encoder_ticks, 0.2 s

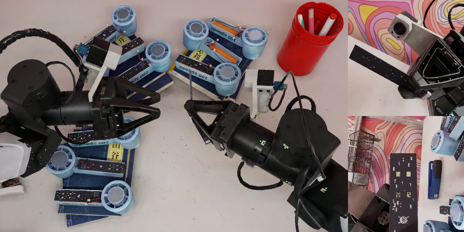R joints 41 61 25 27 -12 75, 253 -44 220, 60 79 -14, 9 -24 -97, 19. L joints -24 88 35 53 65 -28, 260 25 220, 3 -100 0, -88 -2 48, 44. Camera -2 -3 711, 44 -2 -90, -2 -100 1
2514,2739,2335,2357,1910,2907,19,1776,3051,2441,2654,2783,1727,44

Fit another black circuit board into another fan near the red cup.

2447,2780,2409,2227,1833,2761,0,1782,3036,2452,2543,2790,2178,44
